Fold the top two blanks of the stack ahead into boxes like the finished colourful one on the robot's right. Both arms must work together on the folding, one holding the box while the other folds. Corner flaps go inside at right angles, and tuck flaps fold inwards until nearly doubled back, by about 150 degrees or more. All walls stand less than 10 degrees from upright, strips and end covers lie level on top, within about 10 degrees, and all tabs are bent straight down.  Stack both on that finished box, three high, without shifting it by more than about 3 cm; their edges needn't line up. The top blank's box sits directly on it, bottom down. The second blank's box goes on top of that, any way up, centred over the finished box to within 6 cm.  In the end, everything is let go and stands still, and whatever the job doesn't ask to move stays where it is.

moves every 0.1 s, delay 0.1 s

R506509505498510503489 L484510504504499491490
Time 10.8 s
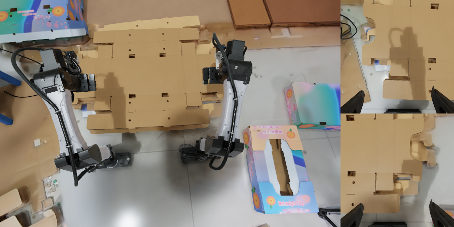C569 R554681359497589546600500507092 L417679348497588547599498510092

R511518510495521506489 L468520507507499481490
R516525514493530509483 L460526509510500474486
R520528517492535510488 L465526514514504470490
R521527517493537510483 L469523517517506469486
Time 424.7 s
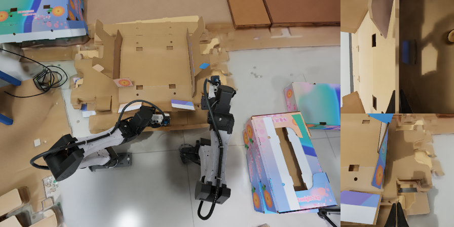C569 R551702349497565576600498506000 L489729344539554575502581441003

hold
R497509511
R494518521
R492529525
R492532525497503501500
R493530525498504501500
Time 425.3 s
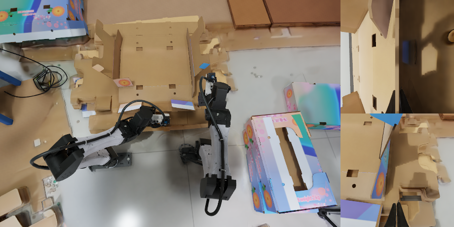C569 R548707357495563577600498508000 L489729344539554575502581441003

R493529525498504501500
R486520511498504500500
R478511497498504500500
R473502495500504500500
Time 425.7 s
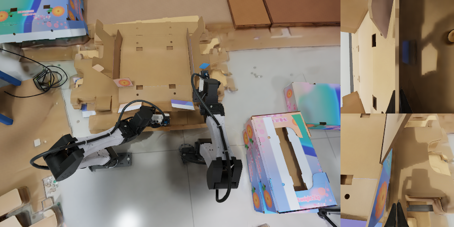C569 R543717364494566575600499509000 L489729344539554575502581441003

R474497498501506500500
R476498506501507500500
R478496513502507500500
R482492522503507500500
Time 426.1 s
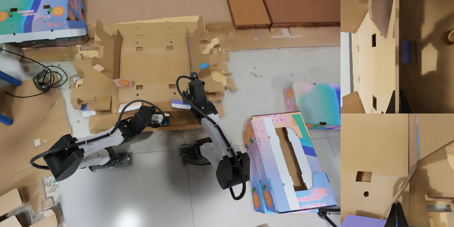C569 R531719364493567574599499511000 L489729344539554575502581441003

R483486528504506500500
R487481535505505501500
R490482537505504501500
R495483526504503501500
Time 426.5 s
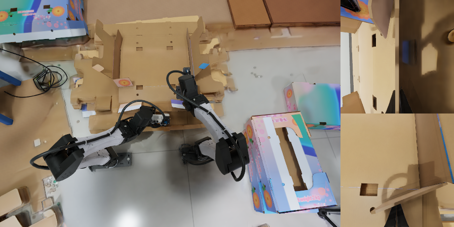C569 R525721372496568573600498508000 L489729344539554575502581441003

R499484515504503501500
R501472493504503501500
R501461476504502501500
R493446479508491502514
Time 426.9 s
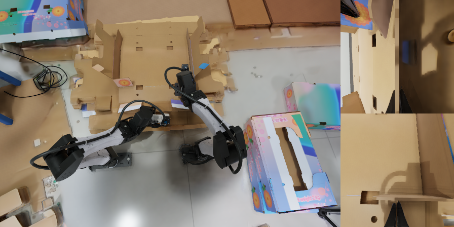C569 R524720372497570571600497507000 L489729344539554575502581441003

R483434492513480504507
R471439499512471503506
R463449497509464501500
R450454498509462502507
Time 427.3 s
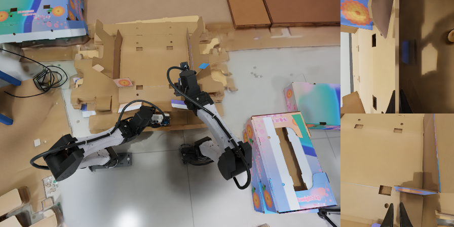C569 R519705369482563575597499524008 L489729344539554575502581441003

R439455499509460504505
R428460500509460505508
R421461501510460506505
R418460500510460507507
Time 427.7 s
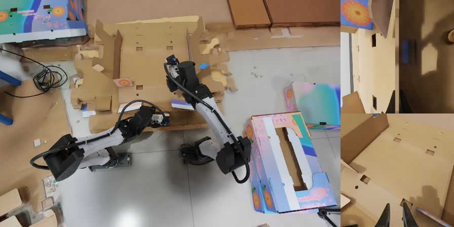C569 R502695370453557567581500558017 L489729344539554575502581441003

R419460499510461507505
R419462497510461508507
R418464496509461508500
R416471494508461509500
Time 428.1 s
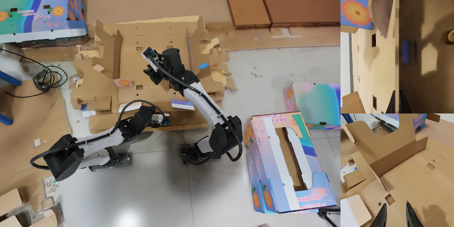C569 R476686373427549547554500584026 L489729344539554575502581441003

R414477492507460509500
R414484489506461509500
R415486488506461509500
R444488486504472507500
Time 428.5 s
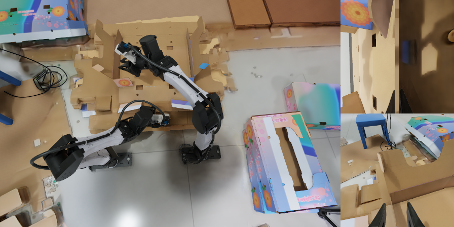C569 R447683375411541517518499598027 L489729344539554575502581441003

R473487487504483506500
R494484489503491504500
R498481493504495504500
R498484495503496503500
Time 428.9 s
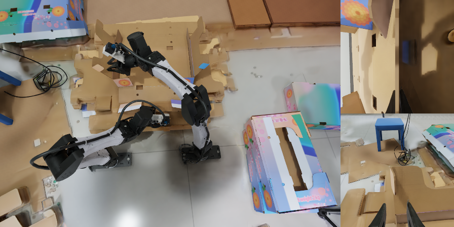C569 R437684373407538502501498600027 L489729344539554575502581441003

R499487496502497502500
R499489497502498502500
R499494498
R500498498
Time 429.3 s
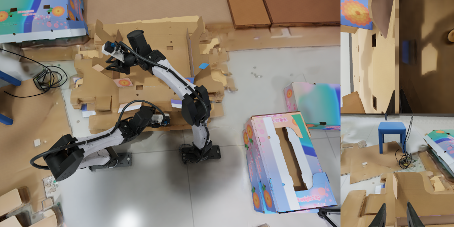C569 R437681372407536500499496600027 L489729344539554575502581441003

R500498499
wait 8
R491500497503505501500
R482501496506510501500
R478508495503511500500
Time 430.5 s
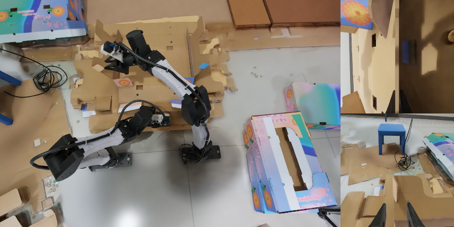C569 R435680371406533502499492600027 L489729344539554575502581441003

R479514499500510498500
R490513502498509498500
R497514501498507498500
R501516498497506497500
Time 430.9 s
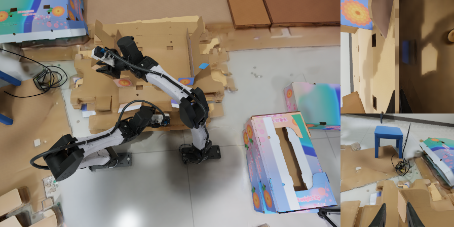C569 R428679368406532508505488599027 L489729344539554575502581441003

R503514495497504497500
R504507496498504498500
R505501498499503500500
R513496503500503500500
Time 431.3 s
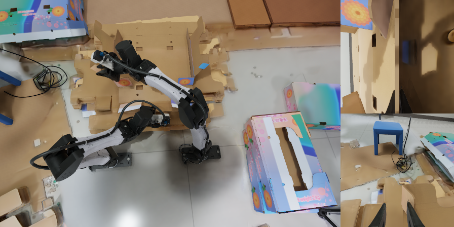C569 R427683367407535509506489599027 L489729344539554575502581441003

R519494507
R527493505
R533492503
R548499509495510494494
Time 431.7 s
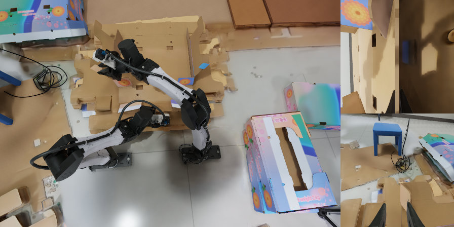C569 R431681367407534510507489599027 L489729344539554575502581441003

R560507516491517488494
R568512524490523484489
R570514530491527482491
R570515531491529481490
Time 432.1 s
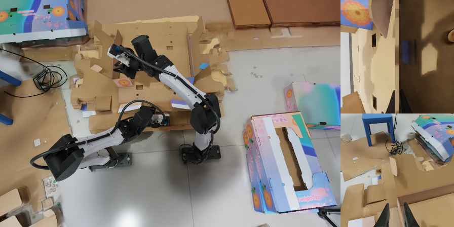C569 R449682370415549519521498598016 L489729344539554575502581441003

R570512533491529482494
R569508535493531484500
R568507536494532486500
R565513534493534488494
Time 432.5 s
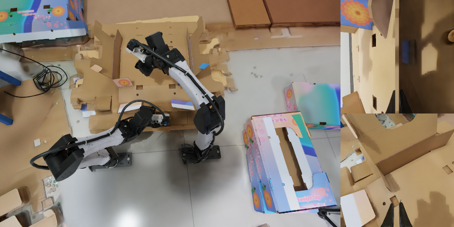C569 R470689378435569532547504588006 L489729344539554575502581441003

R564518534493535490494
R563523533492536491500
R563529532490537491500
R563535530488538491500
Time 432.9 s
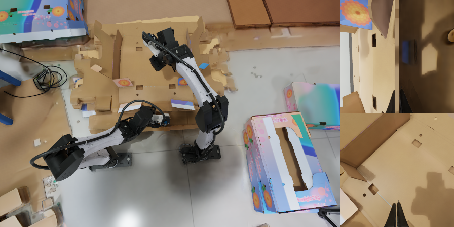C569 R488693388455577544573503568000 L489729344539554575502581441003

R563541531487538491500
R563550534486536491500
R564553535486533491500
R558562533486524491500
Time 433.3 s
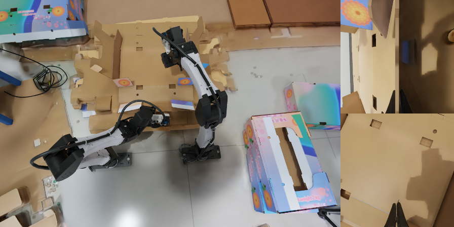C569 R506704396477586545592504539000 L489729344539554575502581441003

R550569530486515492500
R533558520490508495500
R518542514496504497500
R509529507499502498500
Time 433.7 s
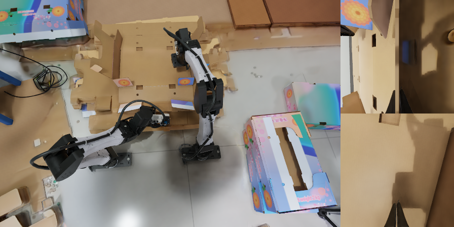C569 R519721405489592537597502524000 L489729344539554575502581441003

R508531502497501497500
R508536499496501497500
R508539500495501497500
R509536497494501497500
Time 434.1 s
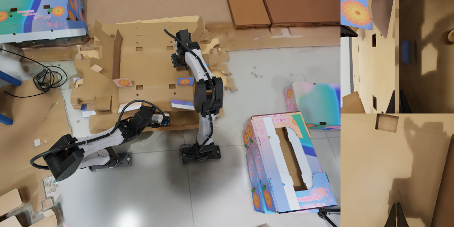C569 R519725408488591540597502524000 L489729344539554575502581441003

R509529497494501497500
R509523497496502497500
R509520497496502497500
R509520497496502497500
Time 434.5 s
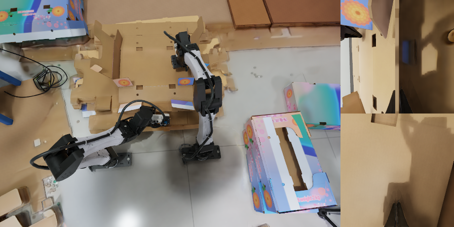C569 R519728408489592538597502524000 L489729344539554575502581441003

R509520496496502497500
R508518497496502497500
R507513497497501498500
R507511497497501498500
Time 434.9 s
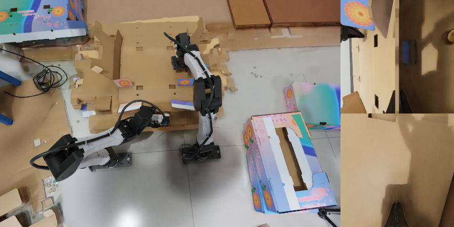C569 R519730408489592537597502524000 L489729344539554575502581441003

R506508497498501498500
R504505498
R503504498
R503504499
